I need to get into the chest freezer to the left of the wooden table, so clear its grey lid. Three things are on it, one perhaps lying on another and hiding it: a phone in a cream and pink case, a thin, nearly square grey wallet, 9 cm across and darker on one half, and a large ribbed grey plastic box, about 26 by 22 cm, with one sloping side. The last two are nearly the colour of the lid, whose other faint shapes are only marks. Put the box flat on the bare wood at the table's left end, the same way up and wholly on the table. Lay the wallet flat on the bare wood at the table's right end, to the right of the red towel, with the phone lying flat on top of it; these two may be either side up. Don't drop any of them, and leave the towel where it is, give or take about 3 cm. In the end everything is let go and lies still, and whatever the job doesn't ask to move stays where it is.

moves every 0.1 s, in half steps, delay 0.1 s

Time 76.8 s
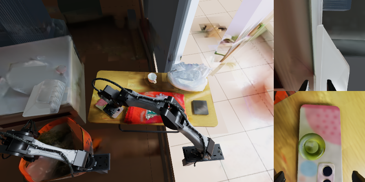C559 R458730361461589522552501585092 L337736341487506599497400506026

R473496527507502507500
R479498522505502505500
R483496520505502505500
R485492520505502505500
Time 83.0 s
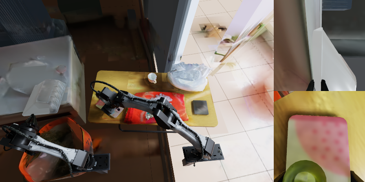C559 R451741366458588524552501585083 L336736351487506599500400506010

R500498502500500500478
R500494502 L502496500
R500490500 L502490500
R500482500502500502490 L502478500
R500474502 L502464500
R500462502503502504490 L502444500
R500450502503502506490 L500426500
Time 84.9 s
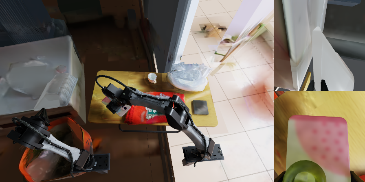C559 R466724362465589528561499579083 L359724357489517598486402515010

R540398515512518520490 L526422515517498526491
R556420517512520518490 L528424516517496526491
R576438519508522515490 L540424517517496524491
R554436521510520515490 L528418518519500526491
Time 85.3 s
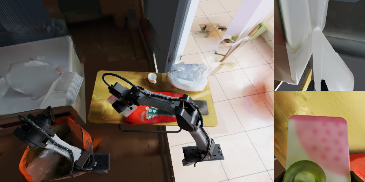C559 R476719361467589531567499574083 L367724359490519598487402517010

R545428524514518520490 L526416517521498527491
R546426522516518520490 L530418518519496525491
R567432516512520518490 L542422517519496523490
R548432522512518518490 L530420518521498523491
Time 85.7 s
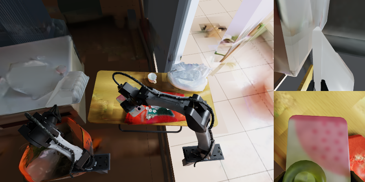C559 R488718361471590532572499569083 L376723362491520597488403519010

R547434524514518518490 L526422517521498523490
R554440521514518518490 L528422518521496523491
R572446517512520514490 L540422519522494521491
R552442518512516514490 L530424518524496519491
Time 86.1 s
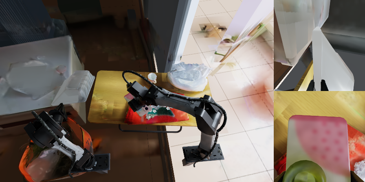C559 R499717362473590535578499563083 L385723364491522597491403521010

R550440522514518516490 L526426517524496517491
R556446517512518514490 L528426518524494517490
R577454513511520511490 L538424519524492517491
R556452517513516512490 L528424518526494515490
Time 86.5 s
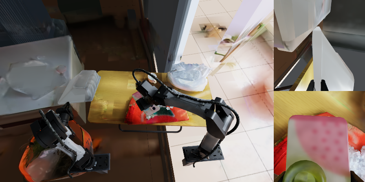C559 R511715363475590537582499557083 L394723366493524597492403524010

R556452517513516512490 L522420519528492516491
R561454515511516509490 L524416521530492516490
R577460513509518509490 L536412522532492516491
R559458513511516509490 L525408523534494516491
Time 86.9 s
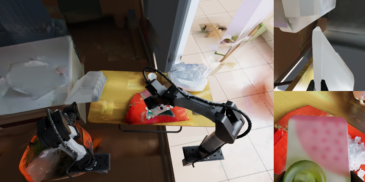C559 R522713364478589539587499550083 L403725367493528596493404528010

R557460509511514509490 L524412521533492512490
R562464508509512507490 L526416521533490510490
R578468507507514507490 L538418523531490510490
R559466509509512507490 L526420521531492508490
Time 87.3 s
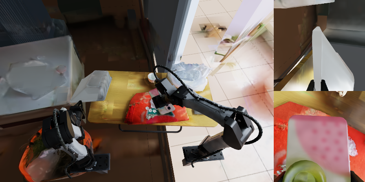C559 R534712364481589541591500542083 L412724369493528596497404528010

R556470507509510507490 L526422521532490506490
R558476503507510505490 L530426522530490502490
R574480503507512505490 L540428523530488502490
R560476507509510505490 L526430519530490502491
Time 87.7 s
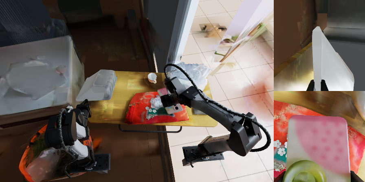C559 R546712365485589543594500534083 L421724371493528596500404528010

R556478505509508505490 L524432519528490499491
R556484505509508507490 L528434520529488497491
R570490505509510507490 L540434521529488497490
R553484509509508505490 L528436521527490497490
